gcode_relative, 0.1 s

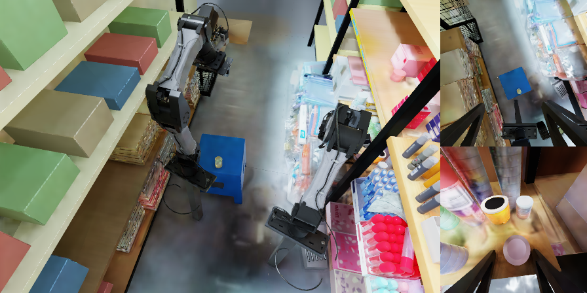R 412 -331 495, 21 -83 -52, -97 -23 -3, 61. L 277 273 784, 50 -1 -87, 0 -100 2, 92. Camera -384 -143 1321, 53 31 -79, 52 -85 0

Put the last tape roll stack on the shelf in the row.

T1 G91 G1 X-3.5 Y11.9 Z4.1 A0.1 B0.9 C2.4 S61.8
